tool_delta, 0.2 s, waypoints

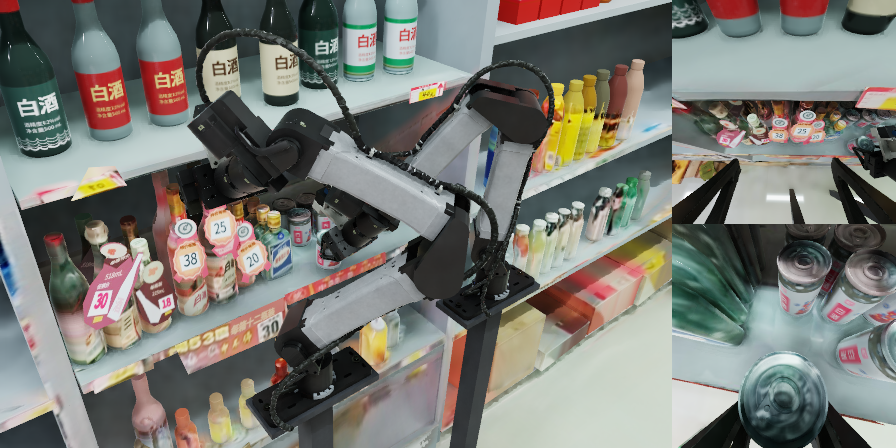R -9 726 1042, -48 74 46, 70 0 72, 52. L -194 452 818, -51 54 67, 80 1 60, 93. Camera 777, 0 54 84, 100 0 0

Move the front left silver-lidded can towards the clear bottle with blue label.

R490501506499498500525
